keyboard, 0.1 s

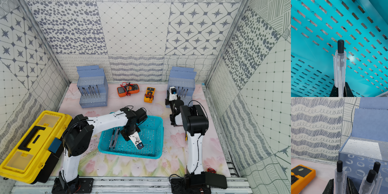R 175 777 681, -17 -4 99, 98 -8 16, 18. L -84 849 367, -2 100 -1, -82 -3 -58, 8. Camera 888, 0 78 63, 100 -1 0

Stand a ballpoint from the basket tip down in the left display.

R> s1 x1 L> a1 r14 x8
